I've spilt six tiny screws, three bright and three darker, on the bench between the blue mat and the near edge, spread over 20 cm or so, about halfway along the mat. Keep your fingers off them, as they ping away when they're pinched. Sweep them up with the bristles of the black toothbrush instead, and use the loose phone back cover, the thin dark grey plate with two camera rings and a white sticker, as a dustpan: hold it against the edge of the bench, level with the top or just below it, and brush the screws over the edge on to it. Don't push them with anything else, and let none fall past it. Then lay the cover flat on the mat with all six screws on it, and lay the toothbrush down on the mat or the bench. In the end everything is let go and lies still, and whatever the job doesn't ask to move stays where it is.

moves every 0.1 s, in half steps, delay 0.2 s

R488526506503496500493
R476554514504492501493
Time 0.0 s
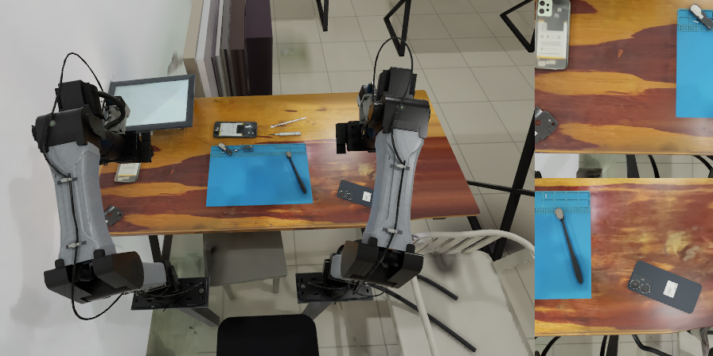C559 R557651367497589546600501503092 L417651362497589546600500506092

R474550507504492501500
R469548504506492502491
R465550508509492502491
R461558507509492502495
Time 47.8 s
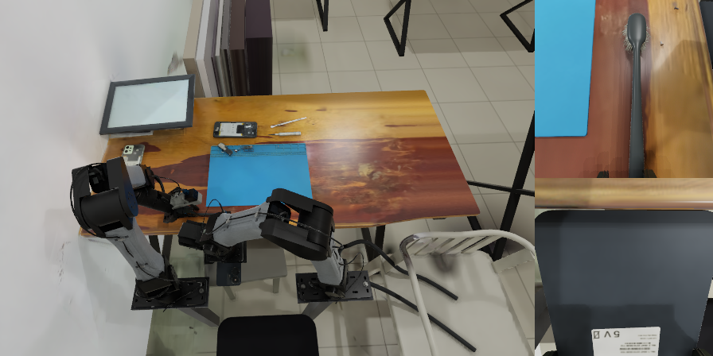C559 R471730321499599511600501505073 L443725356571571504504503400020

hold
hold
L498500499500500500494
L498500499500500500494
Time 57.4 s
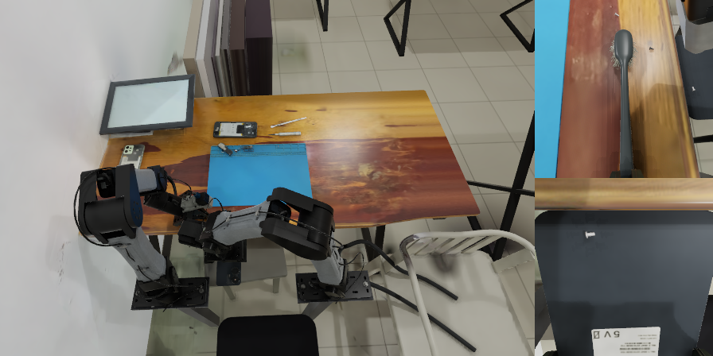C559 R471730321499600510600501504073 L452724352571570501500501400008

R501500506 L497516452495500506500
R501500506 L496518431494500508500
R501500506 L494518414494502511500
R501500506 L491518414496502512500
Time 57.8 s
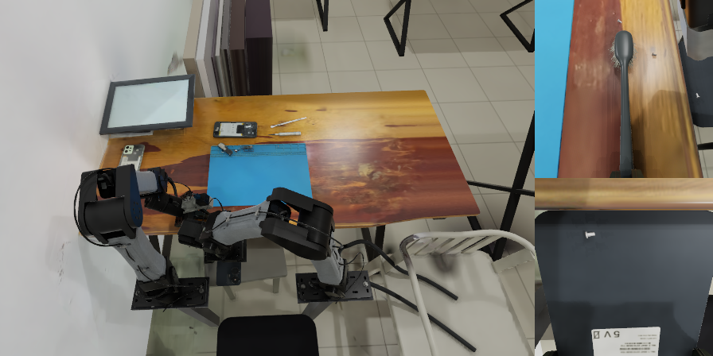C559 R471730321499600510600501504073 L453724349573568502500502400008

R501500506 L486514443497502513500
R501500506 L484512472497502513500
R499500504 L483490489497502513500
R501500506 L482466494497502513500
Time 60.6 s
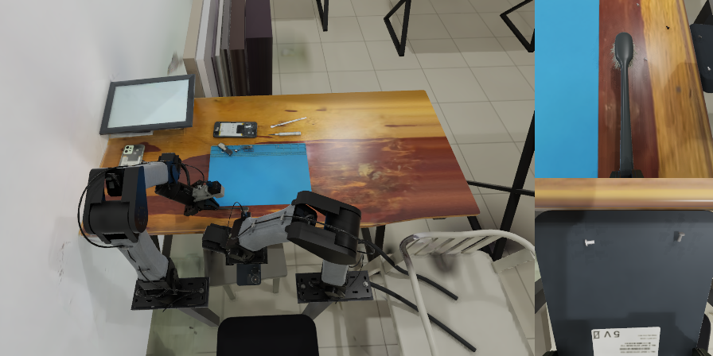C559 R486731321499598518600500504073 L460719357570572499500499400008

R505496481490500503500
R504496482490500503500
R504496482493500502500
R502498484493498502500
R502500484493498502500
R504504485493498499500
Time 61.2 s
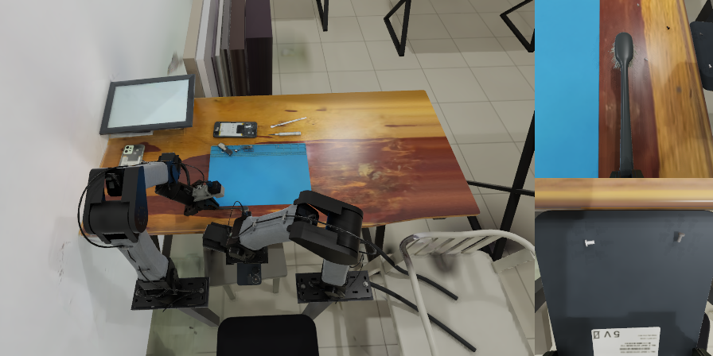C559 R486730321499599517600501504073 L460719358570572499500499400008

R505506484493498499500
R507508485493500499500
R506506487
R507506491
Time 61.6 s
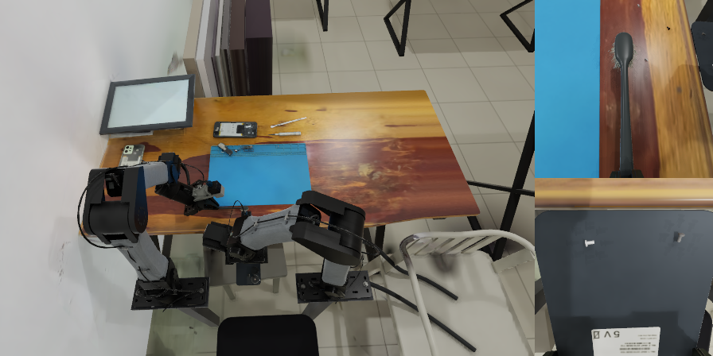C559 R485730321498599516600502504073 L460719358570572500500499400008

R505504494
R505502497
R501502498
hold
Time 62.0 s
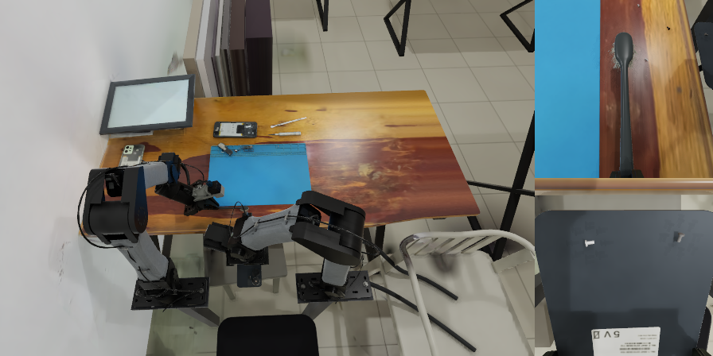C559 R486731320498599514600501504073 L460719358570572500500499400008

hold
R504500501 L501514498502504501500
R510500500 L501528498502506501500
R509498507 L502542497500506500500
R503496515 L501556488494504501500
R498496519 L503550474490504500500
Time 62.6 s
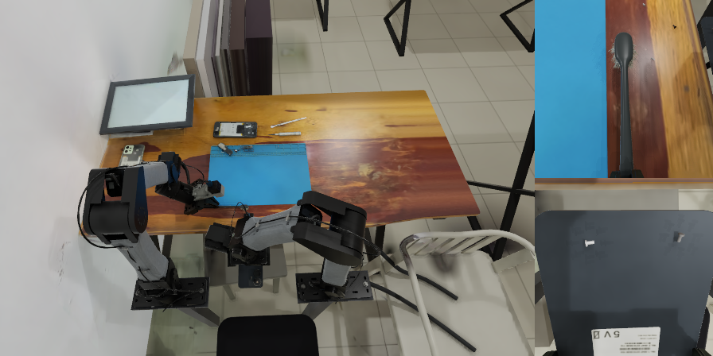C559 R488731319498599514600501503073 L460720360570572502499504400008

R497496520 L502538458487502500500
R495496516 L502530433487502500500
R494496511 L500528416489502501500
R493496509 L496524405491502505500
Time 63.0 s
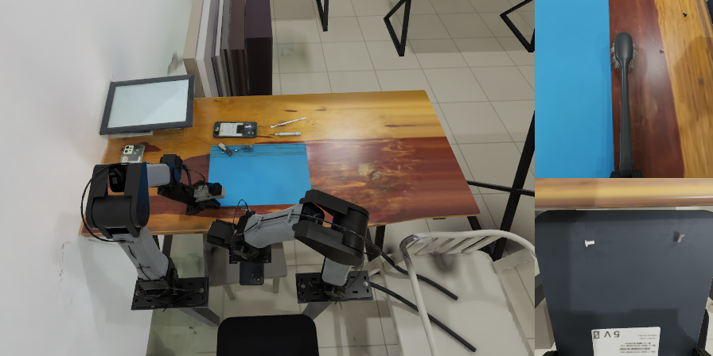C559 R488731321499599513600501502073 L460723358571570502498504400008

R493496509 L494520411493502505500
R493496509 L492520413493502505500
R493496509 L492520413495502506500
R493496509 L493516438495500506500
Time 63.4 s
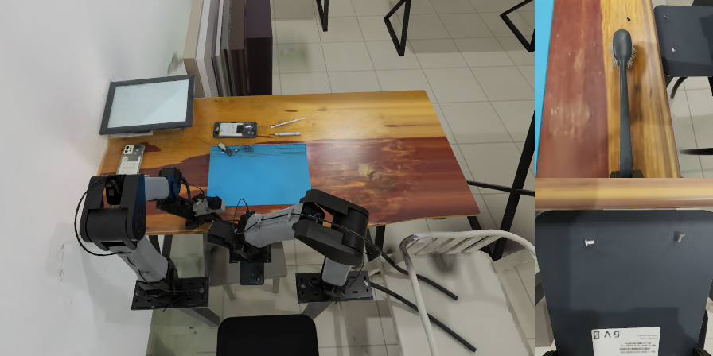C559 R488731321499599513600501503073 L461724346572570499497502400008

R493496509 L493514467495500506500
R491496508 L493492487493500505500
R491496508 L493470489491500505500
R491496508 L491466518496500505500
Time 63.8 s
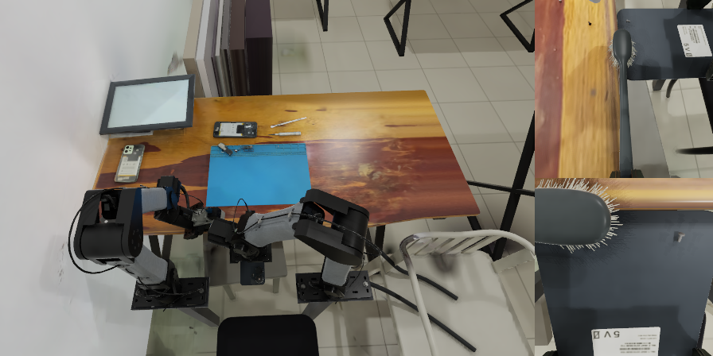C559 R489731321499599512600501504073 L461723340571570499496502400008

R495498506 L490474545503500505500
R497498508 L508498545
R497500508 L527516534493500505500
R497500508 L542524528488498506500
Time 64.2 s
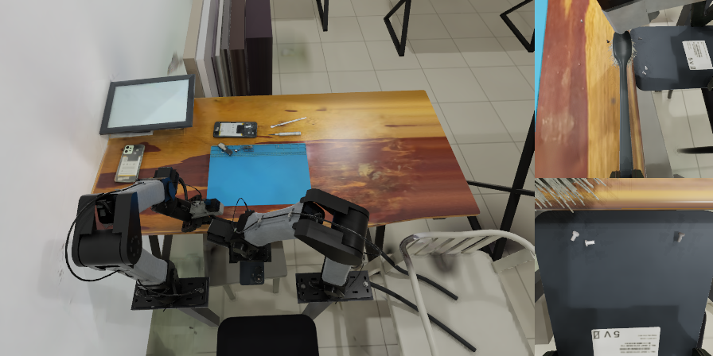C559 R488730321499599512600501504073 L461716346571570501496505400008

R498500506 L545524530486494504500
R498498506 L526528518483492505500
R498498506 L509536502483492505500
R498498506 L498542496485494506500
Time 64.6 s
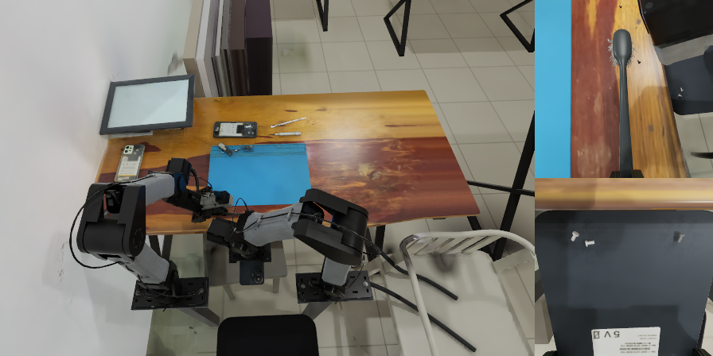C559 R488730321499599512600501504073 L469717352571570501494506400008

R498498506 L496546492488496506500
R498498506 L496550486488498506500
R498498506 L495552481488498506500
R499498504 L495546468485498506500
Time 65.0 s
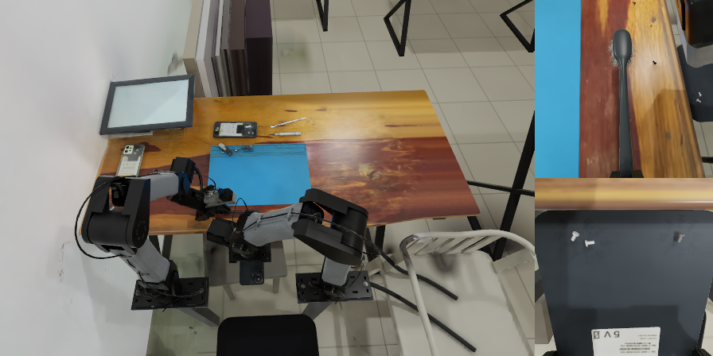C559 R488730321499599512600501504073 L469720355571570502496506400008

R499498504 L493540457485498506500
R499498504 L494534437485498506500
R501498506 L493530421488498506500
R499498504 L494522414491498505500
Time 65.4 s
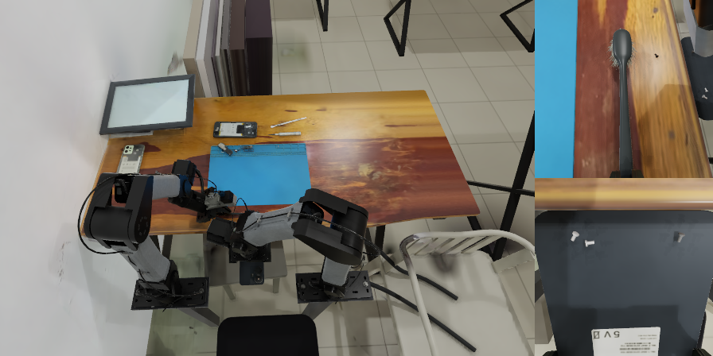C559 R488730321499599512600501504073 L469724352571570501496505400008

R499498504 L494518414491498505500
R499498504 L493516441491498505500
R499498504 L493516467491498505500
R499498504 L494494485489498507500
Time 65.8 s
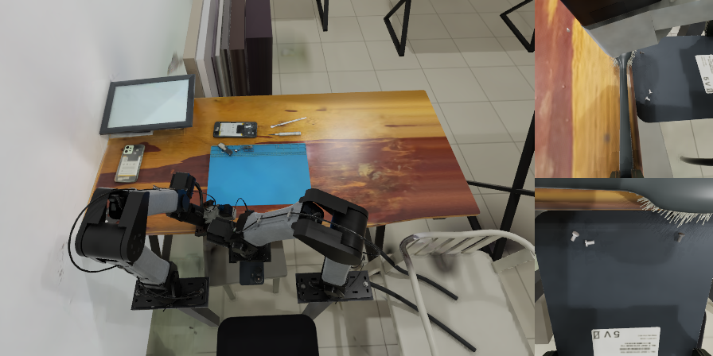C559 R488730321499599512600501504073 L469724342572570500496505400008

R499498504 L494472488489498507500
R501502493 L494466518496498505500
R500504480 L494474546
R509504472 L507494559
